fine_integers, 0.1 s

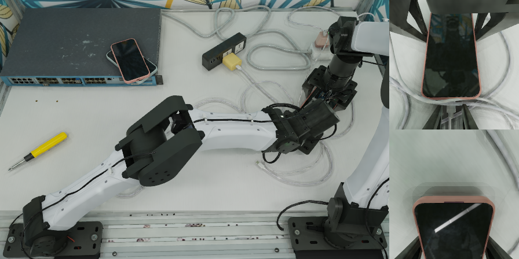R 350 -357 23, 4 -5 -100, -65 -76 1, 74. L 266 -285 22, 54 -47 -70, -66 -75 -1, 24. Camera -141 2 714, 51 -1 -86, -2 -100 -1
35015,-35663,2292,29211,-10752,904,7417,26561,-28527,2164,25018,-9581,10519,2397

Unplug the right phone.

34988,-35591,2211,29220,-10875,802,6286,26366,-28198,1840,24962,-9522,10539,2400
